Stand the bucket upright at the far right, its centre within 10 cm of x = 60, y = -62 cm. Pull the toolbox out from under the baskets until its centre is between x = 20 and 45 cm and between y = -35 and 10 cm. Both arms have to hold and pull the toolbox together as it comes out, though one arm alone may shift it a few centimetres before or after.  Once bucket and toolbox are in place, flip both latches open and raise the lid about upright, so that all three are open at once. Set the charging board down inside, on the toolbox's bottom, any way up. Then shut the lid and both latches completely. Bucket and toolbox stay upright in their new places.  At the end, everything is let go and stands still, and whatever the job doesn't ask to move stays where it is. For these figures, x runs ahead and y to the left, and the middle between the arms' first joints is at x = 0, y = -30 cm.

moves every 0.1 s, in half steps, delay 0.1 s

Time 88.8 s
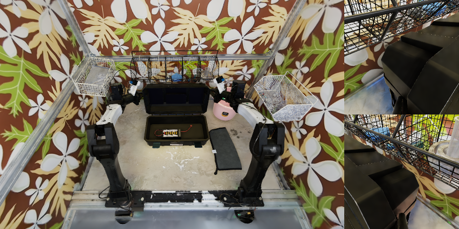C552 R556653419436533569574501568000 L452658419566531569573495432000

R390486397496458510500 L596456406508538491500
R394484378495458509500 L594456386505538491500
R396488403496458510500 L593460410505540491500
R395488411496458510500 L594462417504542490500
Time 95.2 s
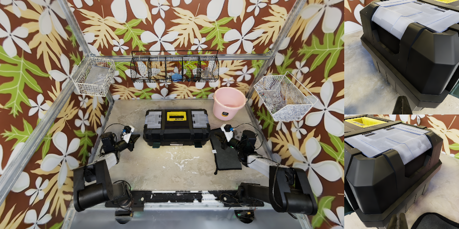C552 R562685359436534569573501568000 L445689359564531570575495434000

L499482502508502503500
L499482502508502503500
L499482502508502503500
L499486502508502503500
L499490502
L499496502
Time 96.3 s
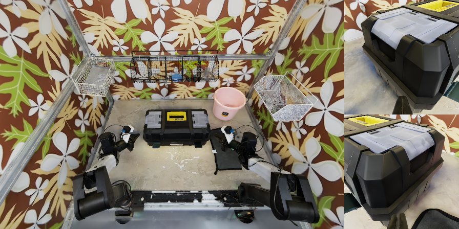C552 R562685355437534570574501567000 L446684357563529572575501434000

R492532418476528490500 L508550411469472509500
R502538443474526493500 L504554432469476504500
R498556450468530492500 L516568437465476504500
R489566449464534490500 L524582438460472504500
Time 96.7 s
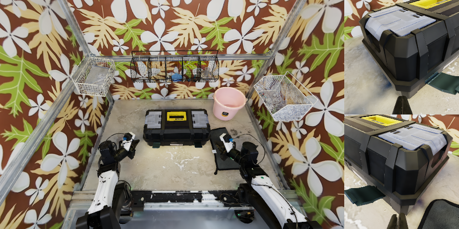C552 R558683343443537574579497562000 L447683346554533577580506441000

R476572436465536488500 L534592427457470504500
R494554456473536490500 L516572444466470505500
R498546477477546488500 L515574460464462506500
R490548489474552484500 L524582468457456509500
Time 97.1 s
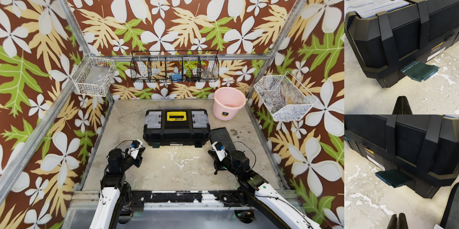C552 R549691333448549570581502559000 L456688336550540576583504444000

R472536488480548487500 L533578469463456510500
R463506510489552491500 L525562490470446514500
R454476537498558499500 L514546516476436516500
R454460544504550505500 L506524528485440512500
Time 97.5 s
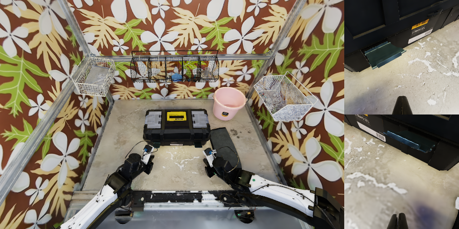C552 R542703326465568564587498550000 L469699328544559567584498447000

R461454558510540511500 L505484557503448502500
R479452569510532514500 L501464578513456494500
R487452579512526512500 L500458584514466492500
R489452578511522509500 L497462581513474494500
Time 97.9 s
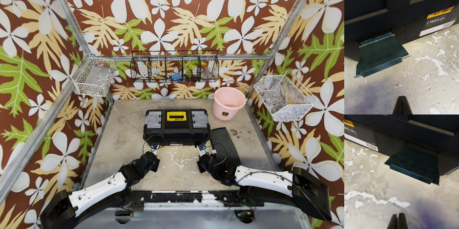C552 R537702333477570567593497536000 L471702332527567569593502462000

R489444571514520508500 L495460570512474496500
R486440564515522507500 L496452563514474497500
R487440560515524507500 L497448562514472497500
R492438563516528505500 L491444565517466496500
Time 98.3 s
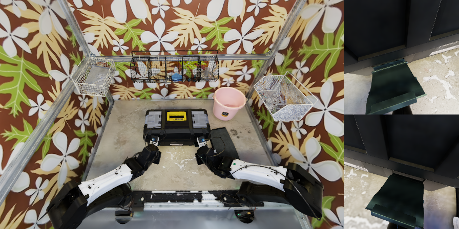C552 R537698341481569570596498528000 L472698340521567572596501471000

R497440562516530505500 L489454556515466498500
R500448554516528505500 L488466546513470498500
R503458544514524504500 L486474538512474500500
R504464535514520504500 L486474534512478500500
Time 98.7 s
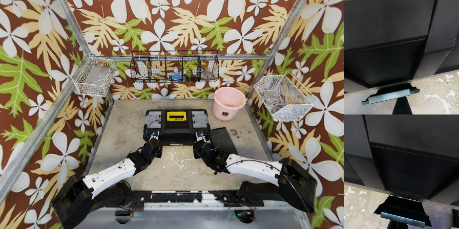C552 R536694347487567573598498520000 L472694346515565575598501480000

R503462537514520504500 L486474534513478501500
R503458542516522505500 L485472535513476501500
R503456544516522505500 L487470537514476500500
R503456544517520506500 L486472534514478500500
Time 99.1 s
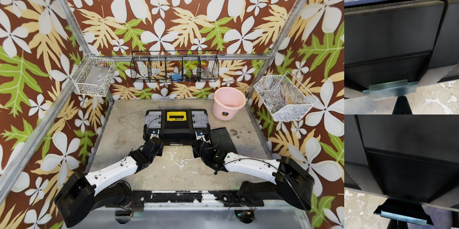C552 R536694348490568572599497517000 L472693348512565575599501484000

R503456542517520506500 L487472532514480500500
R503458537517518506500 L487472529514482500500
R504458535517518506500 L487472529514482500500
R503458533517516506500 L488474528514482500500
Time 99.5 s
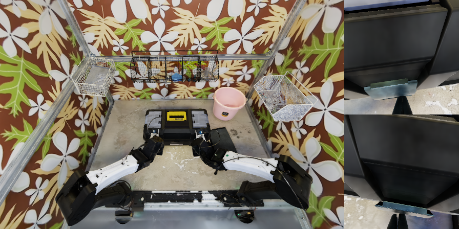C552 R536694349491568573599497515000 L472693348510565575599501485000

R503458533517516506500 L487472529516482501500
R503458533518516504500 L487474529516484501500
R503458533518516504500 L487474529516484501500
R503458533517516506500 L487474529516484501500
R503458533517516506500 L488472528516484501500
R503458533518516504500 L487474529516484501500
R503458533518516504500 L487474529516484501500
R503458533518516504500 L487474529516484501500
R503458533518516504500 L488474528516484501500
R503458533518516504500 L487474529516484501500
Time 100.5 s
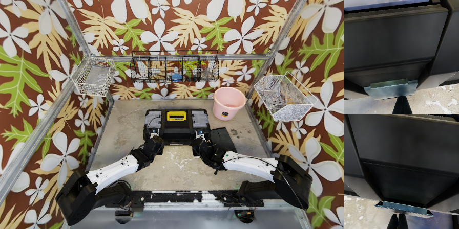C552 R536694349491568573599497514000 L472693348510565575599501486000

R503462530516514505500 L487474529516484501500
R502468523513512506500 L487474529516484501500
R503476518511508505500 L488474528516484501500
R501478517510508504500 L488474528514484500500
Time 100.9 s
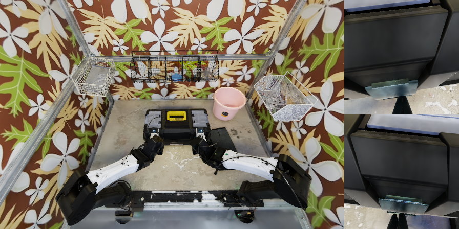C552 R536691351494566575599497511000 L472693349510565575599501486000

R500480514510506504500 L487476525514484500500
R500482514508506503500 L488476523514486500500
R502482513508504503500 L488476523514486500500
R502482513508504503500 L488476523514486500500
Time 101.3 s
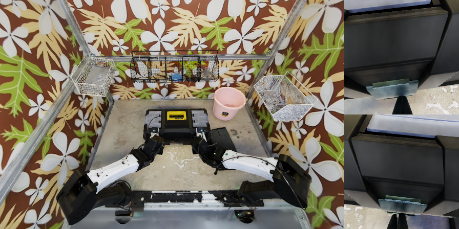C552 R536691352494565576599497510000 L472693349509565576599502487000

R502484513508504503500 L489476521514486500500
R502484513508504503500 L489478521514486500500
R500484512508504503500 L488476523514486500500
R502484513508504503500 L488476523514486500500
R502474485508504503540 L489468495514486500540
R503466464508504503540 L488460474514486500540
R504466455508504503540 L484458464513486498540
R515464438500502500517 L475458449506488501517
R524468428496502495510 L465464438500490507510
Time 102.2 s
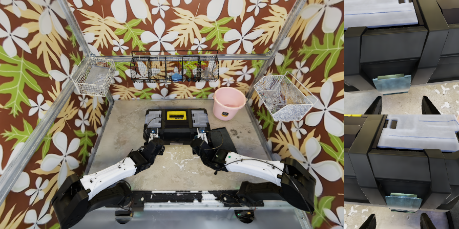C552 R536684349494560580600501507050 L473686346509559580599499489049

R528476432493500493500 L465472443497490508500
R529486445492500490500 L465482455496490510500
R527508465490502486500 L467502473495490511500
R521520473490500486500 L473514483494492513500
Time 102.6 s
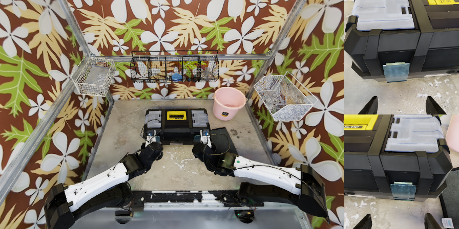C552 R537677342493558581600504506055 L471679339510557581599497490055

R515522479491498488500 L479512489495494511500
R512520481492496490500 L482508491497494508500
R509520482492496490500 L485506493499494506500
R509518482492496490500 L487504494500496507500
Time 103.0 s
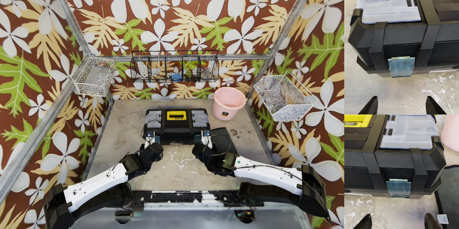C552 R538677341495559580600502505055 L470680338507559580600499492055

R506518483494496491500 L489502495500496507500
R506518483494494491500 L489502495501496506500
R505516484494494491500 L489502495501496506500
R505516484494494491500 L489504495501496506500
R505516484494494491500 L489502495501496506500
R505516484494494491500 L489502495501496506500
R505516484494494491500 L489502495501496506500
R505516484494494491500 L489504495501496506500
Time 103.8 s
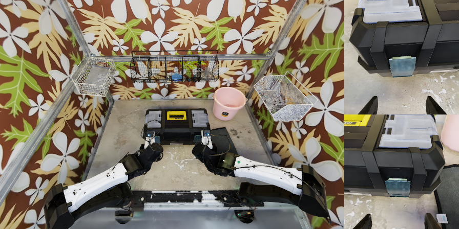C552 R539677341495559580600502504055 L469680338507559580600500492055

R505516484493494493500 L489504495501496506500
R506514487494496494500 L491504495
R504512490495498497500 L491504495
R503512492 L491506495
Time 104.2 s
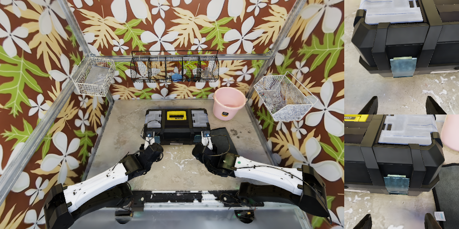C552 R539678340496561579600500505055 L469680338506559581600500493055

R501510494 L490506496
R501510494 L492506497
R500510496 L492506497
R500510496 L492504497
R499508494 L490506496
R499508494 L492506497
R499510494 L492506497
R500508496 L492506497
R500508496 L492504497
R500508496 L492506497
R500508496 L493506496
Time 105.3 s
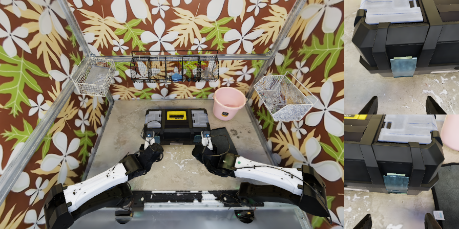C552 R539678339496561579600499506055 L469680338506559581600500493055

R500508496 L493506496
R500508496 L493506496
R500508496 L493506496
R500506496 L493506496
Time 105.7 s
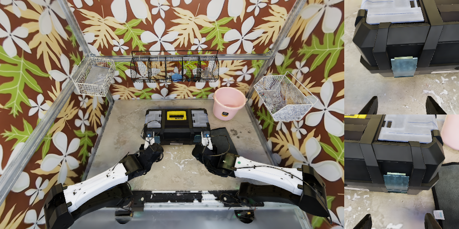C552 R539678339496561579600499506055 L469680338505559581600501493055

R501506498 L495506497
R501506498 L495504497
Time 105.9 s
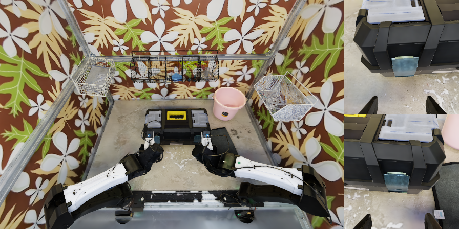C552 R539679339496562579600499506055 L469680337505559581600501493055

done
